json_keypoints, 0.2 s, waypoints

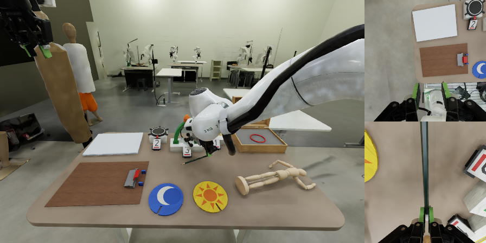R 496 -131 70, 13 -22 -97, 89 45 1, 6. L 415 459 522, 18 0 -98, 1 -100 0, 39. Camera -87 5 555, 89 0 -46, 1 -100 1
{"right": {"points": [480.6, -103.9, 186.1, 484.5, -136.5, 70.0, 507.5, -124.9, 70.3]}, "left": {"points": [393.2, 458.3, 640.5, 415.1, 429.4, 522.4, 414.3, 488.0, 522.5]}}

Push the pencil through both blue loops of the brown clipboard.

{"right": {"points": [427.9, -55.8, 265.2, 430.9, -82.0, 147.7, 450.7, -78.9, 149.2]}, "left": {"points": [393.1, 458.0, 640.3, 415.3, 429.2, 522.2, 414.2, 488.0, 522.3]}}
